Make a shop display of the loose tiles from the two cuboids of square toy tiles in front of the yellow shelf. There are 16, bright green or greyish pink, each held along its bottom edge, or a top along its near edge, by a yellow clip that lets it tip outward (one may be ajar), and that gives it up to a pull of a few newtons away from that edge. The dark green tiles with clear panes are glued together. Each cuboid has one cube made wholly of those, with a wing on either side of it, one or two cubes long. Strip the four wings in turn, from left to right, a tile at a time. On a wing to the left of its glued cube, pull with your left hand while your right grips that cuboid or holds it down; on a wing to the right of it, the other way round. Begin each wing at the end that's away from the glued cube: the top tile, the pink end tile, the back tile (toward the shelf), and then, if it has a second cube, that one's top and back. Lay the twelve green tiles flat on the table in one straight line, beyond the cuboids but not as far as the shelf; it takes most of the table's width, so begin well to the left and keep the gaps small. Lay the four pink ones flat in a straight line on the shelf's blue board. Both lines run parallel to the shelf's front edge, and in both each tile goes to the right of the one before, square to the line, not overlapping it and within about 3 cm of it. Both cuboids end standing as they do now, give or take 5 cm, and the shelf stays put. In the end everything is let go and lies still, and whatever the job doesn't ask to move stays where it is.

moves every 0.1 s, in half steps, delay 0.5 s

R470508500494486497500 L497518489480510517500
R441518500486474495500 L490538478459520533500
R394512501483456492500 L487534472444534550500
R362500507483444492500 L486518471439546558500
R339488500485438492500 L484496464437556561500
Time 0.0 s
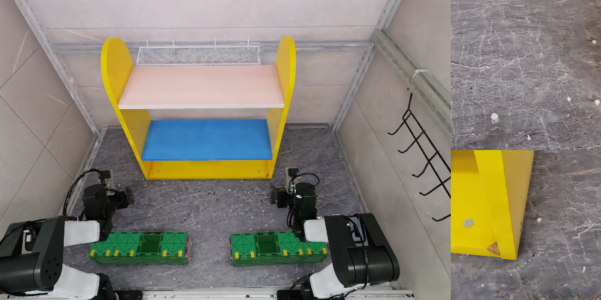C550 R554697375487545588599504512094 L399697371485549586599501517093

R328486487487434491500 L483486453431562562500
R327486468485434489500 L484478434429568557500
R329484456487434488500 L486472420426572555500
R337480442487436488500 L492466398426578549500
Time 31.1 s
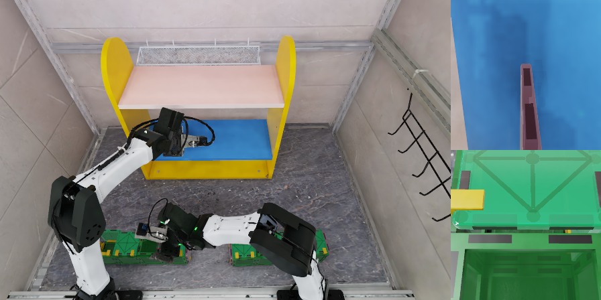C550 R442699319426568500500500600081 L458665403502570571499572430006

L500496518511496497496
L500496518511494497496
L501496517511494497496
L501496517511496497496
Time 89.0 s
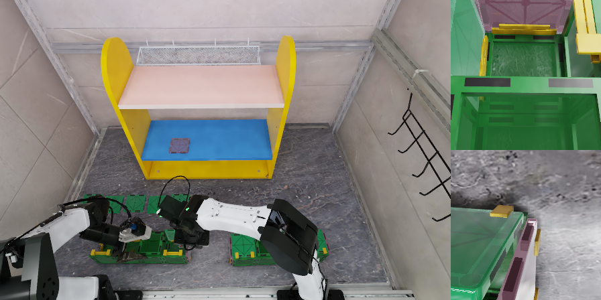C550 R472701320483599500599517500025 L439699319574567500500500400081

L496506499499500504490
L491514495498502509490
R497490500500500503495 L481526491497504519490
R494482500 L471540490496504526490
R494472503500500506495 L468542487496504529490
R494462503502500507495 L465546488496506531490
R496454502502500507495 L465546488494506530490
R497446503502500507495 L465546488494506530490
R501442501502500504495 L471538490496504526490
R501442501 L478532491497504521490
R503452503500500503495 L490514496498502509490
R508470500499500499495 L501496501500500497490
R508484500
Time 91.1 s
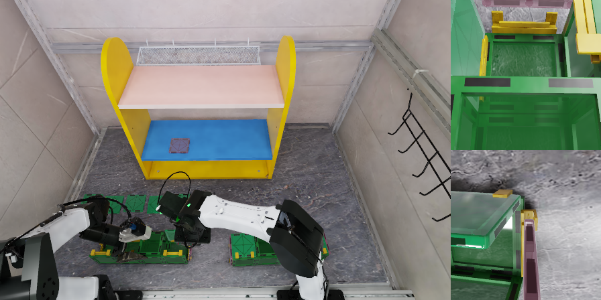C550 R473695320484599500599516500006 L439699319574567500500500400081

hold
hold
hold
R535492500501492490495
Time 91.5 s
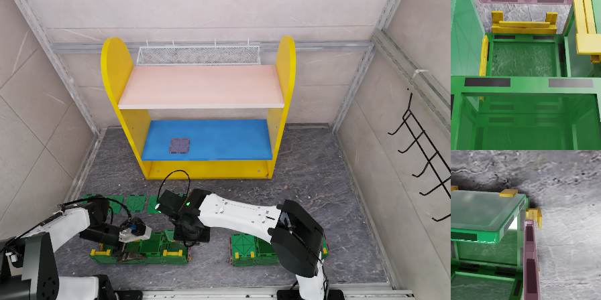C550 R473693320483599500599517500006 L439699319574567500500500400081

R571484496502488480495
R578476539519464474495
R574478583534444469496
R529472632550426472496
R485462662560416479496
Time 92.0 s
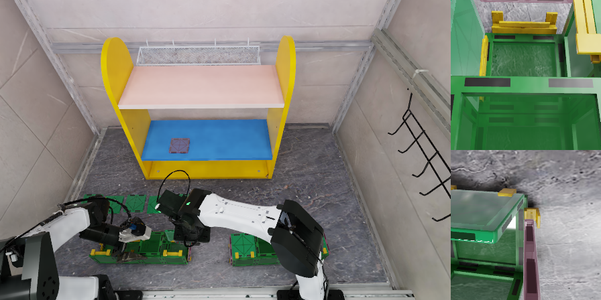C550 R473693319484599499599516500006 L439699319574567499500500400081

R459458671565410475496
R459464668568408470496
R463460666569410463496
R464452667571414457496
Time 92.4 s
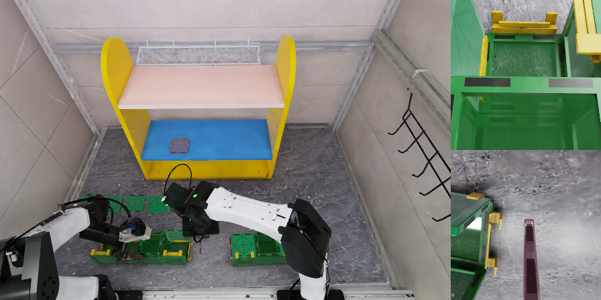C550 R480689323489599503599510513006 L439699319574567499500500400081

R469442674574418448496
R476440675575420441496
R493450675572426430496
R507462674568432419496
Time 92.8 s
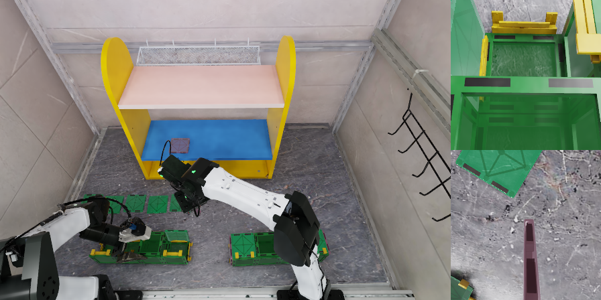C550 R474676349486594530582494557006 L439699319574567499500500400081

R524482667558450421495
R536500662550464427495
R538516637538484449495
R533520616531498469495
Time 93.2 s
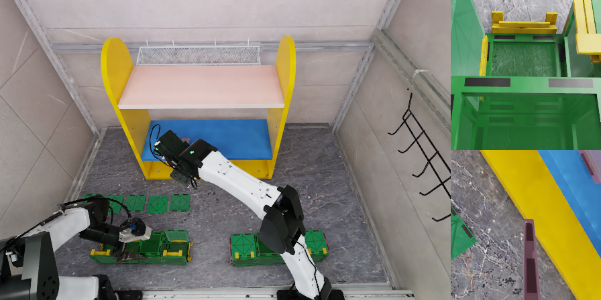C550 R469664373484582555548458577006 L439699319574567499500500400081

R514538574520504483495
R495552544515504492495
R488566525508504494495
R491570513502504491495
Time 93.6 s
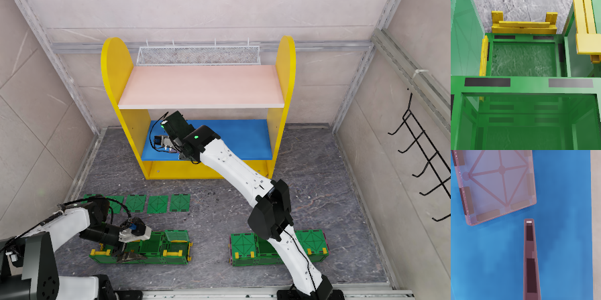C550 R472659396491569572509429570006 L439699319574567499500500400081

R491530513507504498495
R489514515510504501495
R491518513508504500495
R492516512507504498495
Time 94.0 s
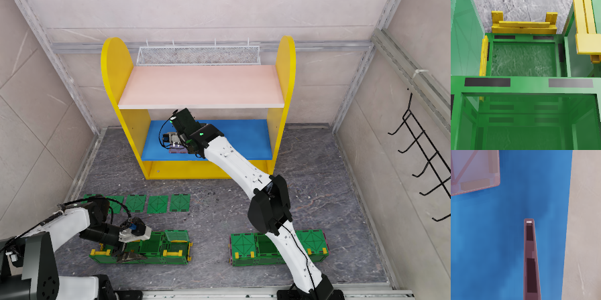C550 R477663406496565576501424565006 L439699319574567499500500400081

R492512512508504500495
R492512512508506500495
R493514510506504500495
R496514507
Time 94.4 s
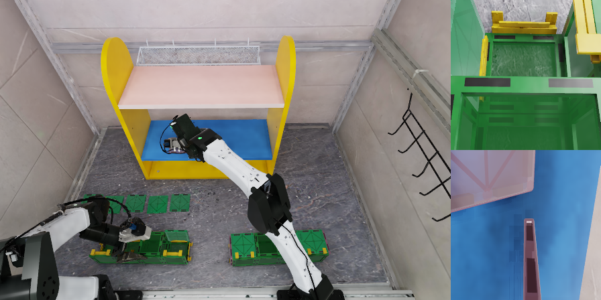C550 R477670406498566575499425566006 L439699319574567499500500400081

R499516507
R502520504
R501518501
R503512500
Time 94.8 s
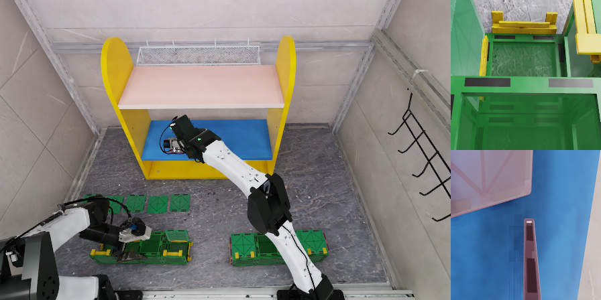C550 R476670406498565576499424565006 L439699319574567499500500400081

hold
hold
hold
hold
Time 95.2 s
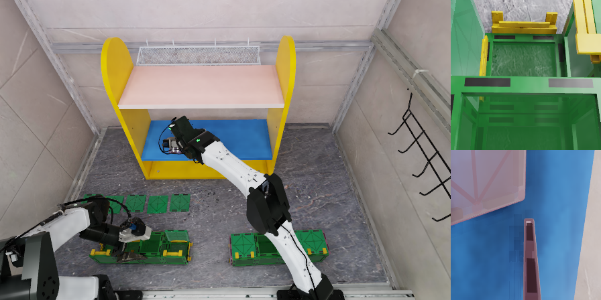C550 R475670407499563577499423563006 L439699319574567499500500400081

R500498500500500500540
R500498500500500500540
R500498500500500500540
R500498500500500500530
R500498500500500500523
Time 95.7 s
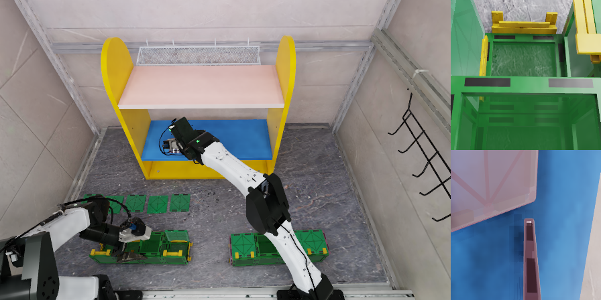C550 R475672407499564577499423564006 L439699319574567499500500400081

R500498500500500500508
hold
hold
hold
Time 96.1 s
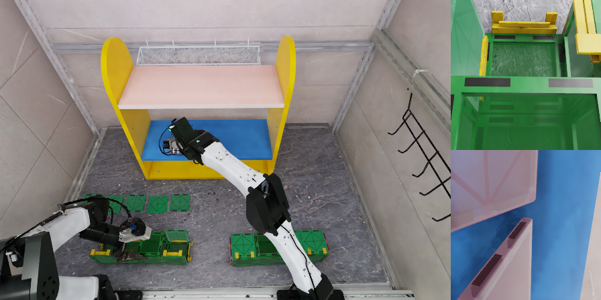C550 R475672407499564577499423564051 L439699319574567499500500400081

hold
hold
R506476478501502501500
R511454458
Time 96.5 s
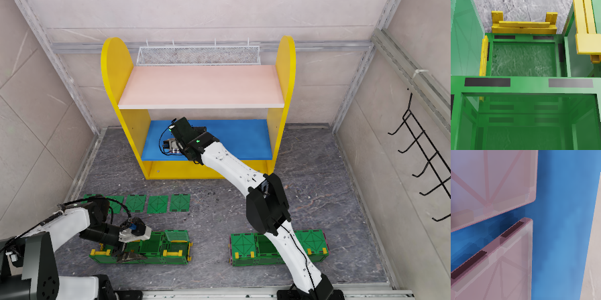C550 R475672407499564577499423564073 L439699319574567499500500400081

R515450436494502497500
R516438420490498496500
R488436406481490512500
R461444397470482527500
R445498370448480531500
R440544343431478529500
R447566317416480524500
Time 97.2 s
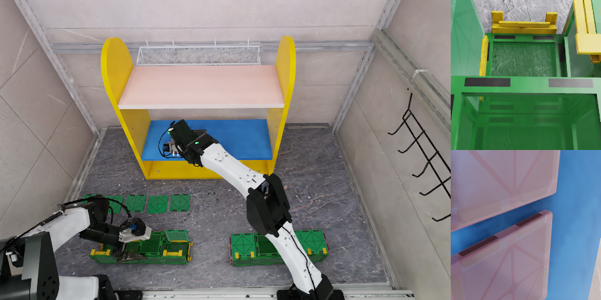C550 R476673404501566576499425566073 L439699319574567499500500400081

R456570301409482520500
R468558291405488516500
R481550283400494512500
R491536287403500506500
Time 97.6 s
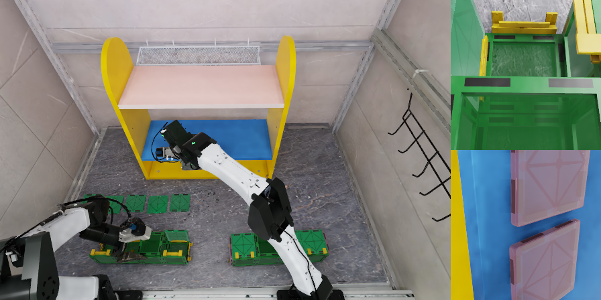C550 R470670390492576564500435576073 L439699319574567499500500400081

R497530292405504500500
R492526331422502500500
R486530366441502500500
R491540406459500501500
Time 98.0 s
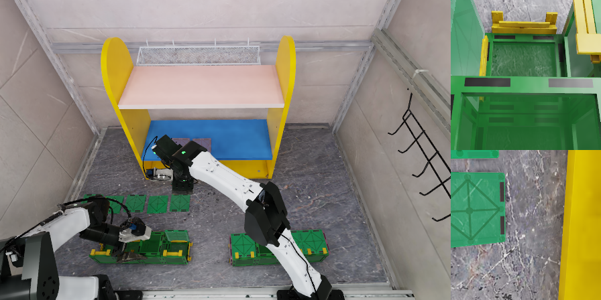C550 R463681368481592534498465594073 L439699319574567499500500400081

R499552432472500499500
R510556447479498497500
R513548453484496497500
R510532471487496499500
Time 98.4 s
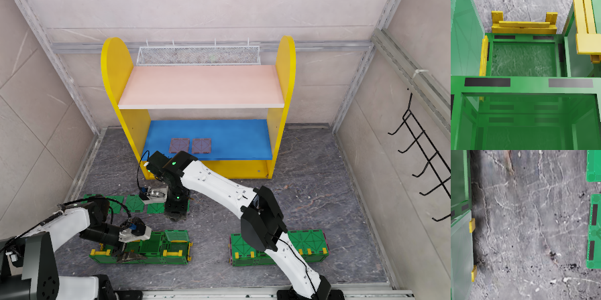C550 R459687341479598495500505600073 L439699319574567499500500400081

R505518491487498502500
R501502496490498505500
R504500487489496503500
R505502486487496502500
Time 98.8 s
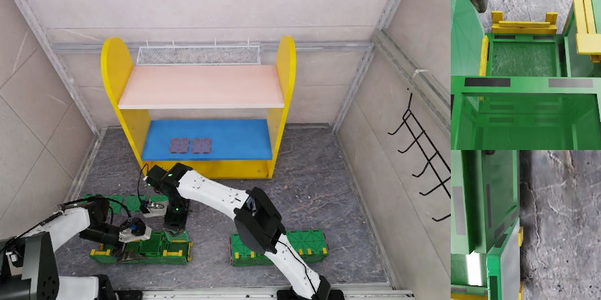C550 R460697333483597484502517599073 L439699319574567499500500400081

R506502481489496501500
R508502483487496499500
R508502483487496499500
R509502484487496499500
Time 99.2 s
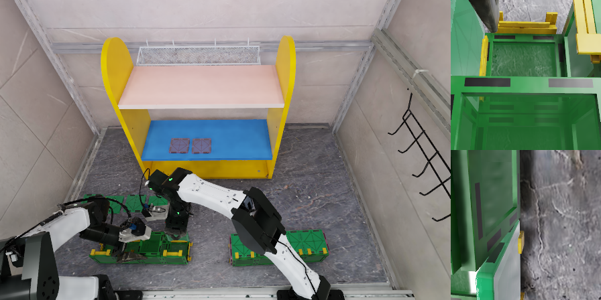C550 R460701333483597484502517599073 L439699319574567499500500400081

R509502487491498498500
R507502490
R504502493
R503502494
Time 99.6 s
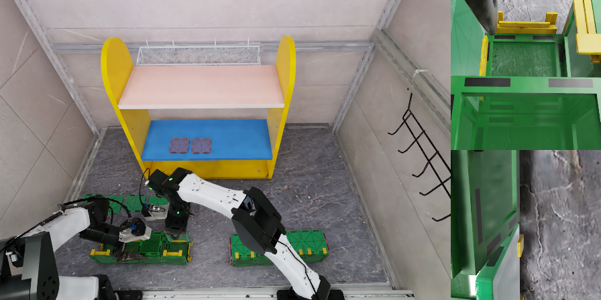C550 R459701333482597483502517599073 L439699319574567499500500400081

hold
hold
hold
R500502500500500500460
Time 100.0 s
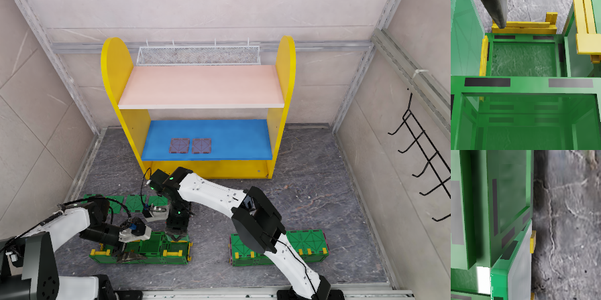C550 R460701331482596479501522598073 L439699319574567499500500400081

R500502500500500500460
R500502500500500500460
R500502500500500500466
R500502500500500500476
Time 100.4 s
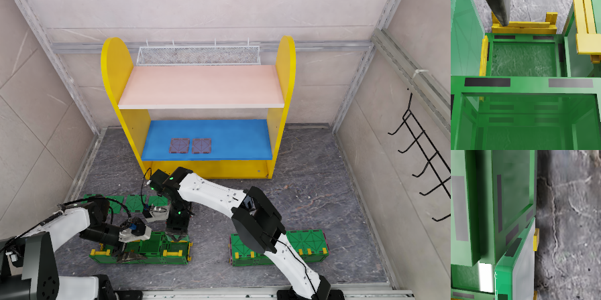C550 R460701331483596478501522598073 L439699319574567499500500400081

hold
hold
hold
L497508497499500504490
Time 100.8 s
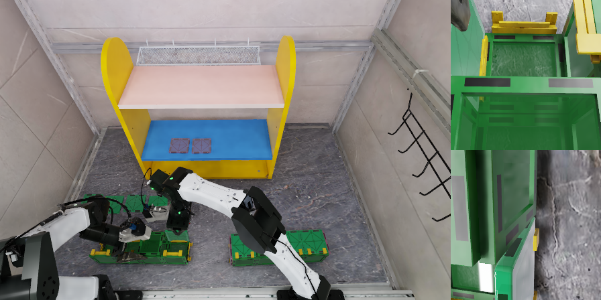C550 R460701331483596478501522598024 L439699319574567499500500400081

L493514496499502510490
R496490504502500504496 L484526491495502517490
R492478509505500507496 L472540486494502524490
R489466512505500510496 L470544486493504529490
R486456512506500511496 L467548483493504531490
R487448515506500511496 L468546485493504529490
R488438516506500511496 L468546485493504529490
R492440515503500508496 L474538487494502524490
R496450510502500504496 L480532490495502520490
R502466507500500500496 L491514495498500509490
R503480503497500497495 L501498501501498499490
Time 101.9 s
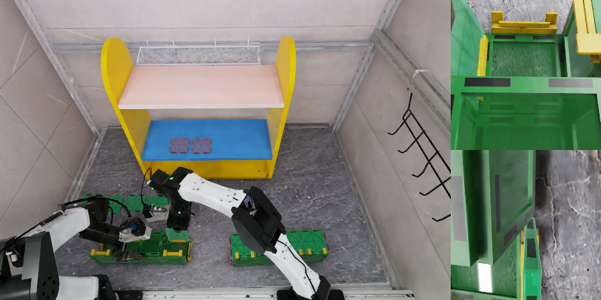C550 R460701331483596478501522598006 L439699319574567499500499400081

R503488503
R503490503
R503488503
R500484506
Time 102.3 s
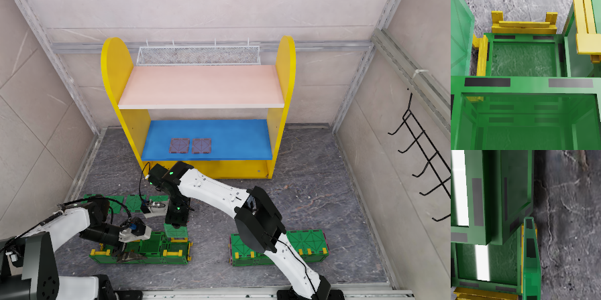C550 R460695332481596479500521598006 L439699319574567499500499400081

R497484506
R497484506
R497490506
R499494501
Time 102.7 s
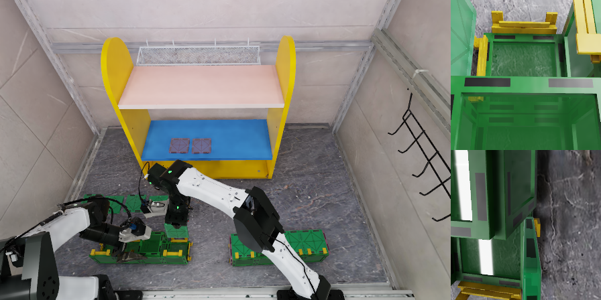C550 R460695332484596478501523597006 L439699319574567499500499400081

hold
hold
hold
hold
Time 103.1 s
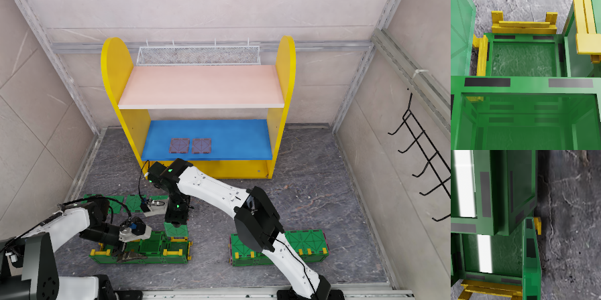C550 R460693332483596478501522597006 L439699319574567500501499400081

hold
R510488501498498496495
R521478503494496492495
R493474564520498502495
R466482621546500512495
R469484647574498516495
R479480654591498515496
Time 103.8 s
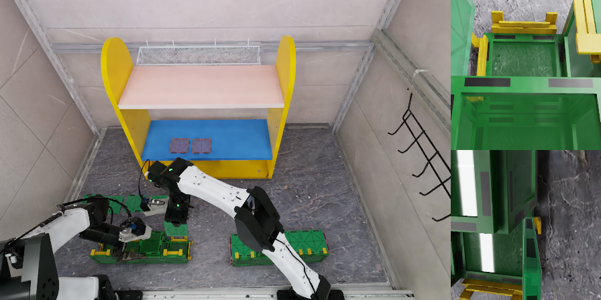C550 R460693333483596478501522597006 L439699319574567501501500400081

R490482631600496512496
R483454620606496517496
R487436607610500521496
R492428601609504523495
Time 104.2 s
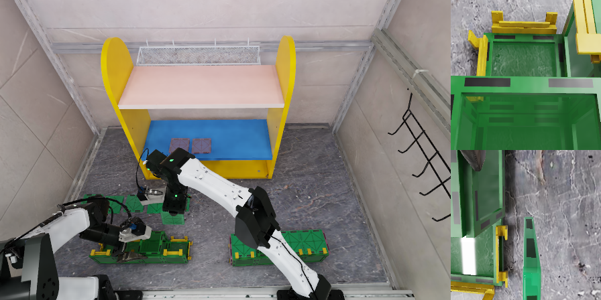C550 R457687342477597488499512599006 L439699319574567501501500400081

R511438583603510520496
R526442572599516519495
R550450556590522517495
R564452542584524517495
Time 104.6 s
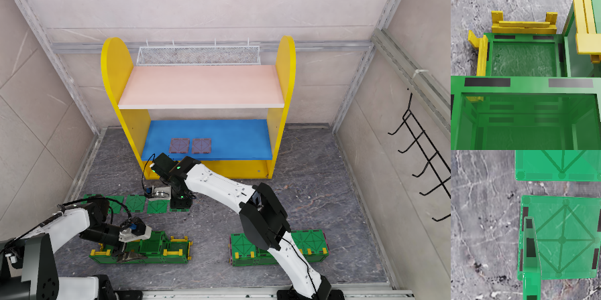C550 R460694355479596516494482598006 L439699319574567501501500400081

R562464524569522516495
R554474511555520517495
R522488512542516516495
R496502513533512517495
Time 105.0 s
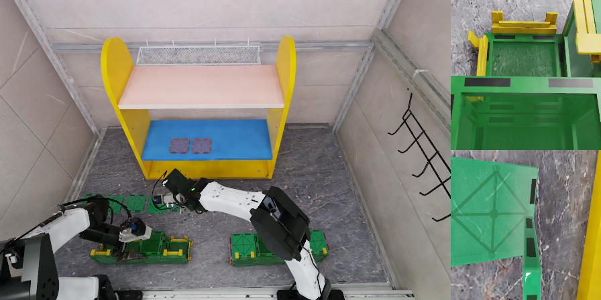C550 R465696362476582551492446583006 L439699319574567501501500400081

R482502516525510514495
R486520512519508509495
R498514509514508505495
R502502507513508504495
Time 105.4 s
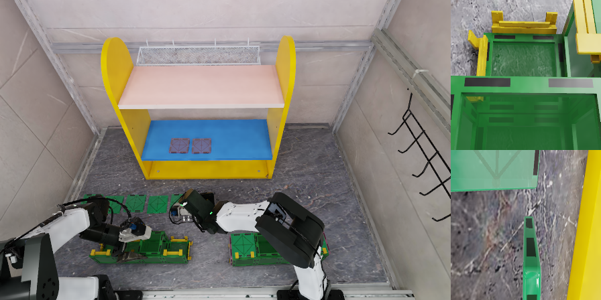C550 R480705362482568572493427568006 L439699319574567501501500400081

R506502503511508502495
R507500501510508501495
R507500501509508502495
R509500502509508502495
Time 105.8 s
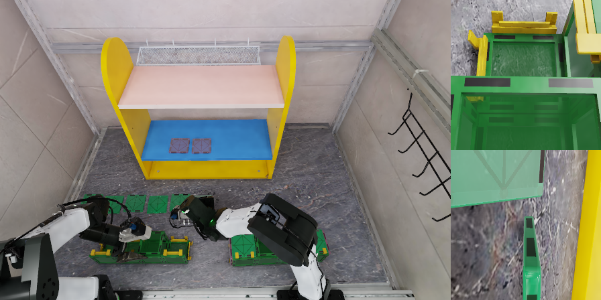C550 R478707363481562576496422562006 L439699319574567501501500400081

R507500501507506501495
R506500503506506503495
R506498503
R503498503
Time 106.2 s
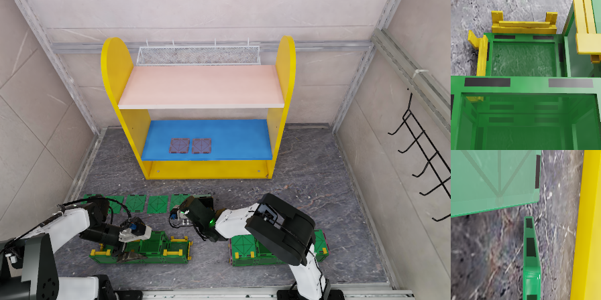C550 R477708363480560577497421561006 L439699319574567501501500400081

hold
hold
hold
hold
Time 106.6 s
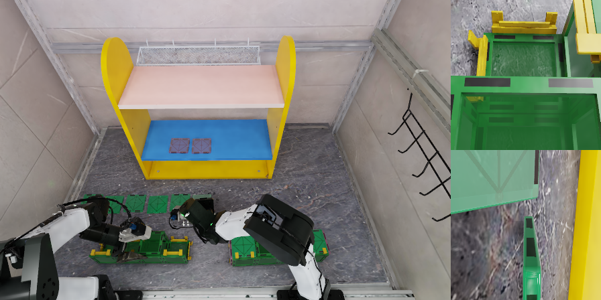C550 R478708363482558579498419559006 L439699319574567501501500400081

R499498501500500500540 L500500500499500501514
R499498501500498500540 L500500500500500500514
R499498501500498500540 L499500501500500500511
R499498501500500500521 L502498504
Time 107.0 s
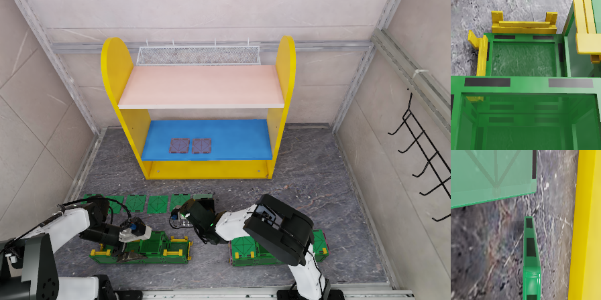C550 R479708363483558580500419558006 L439699319574567501501500400081

R499498501500498500513 L500498506
L500498506
L500498506
L500498506
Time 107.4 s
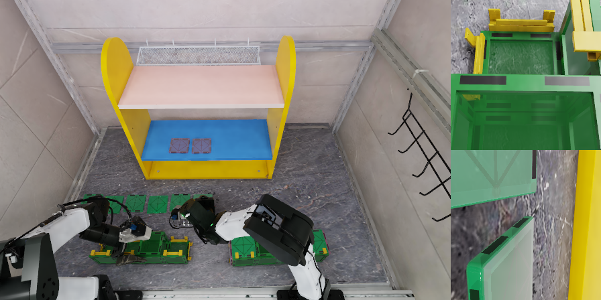C550 R479708363483558580500419558047 L439699318574567499500499400093

R496498499 L500498506
R496498499 L500498506
L502496507
R505484483499502501500 L497480500501500499500
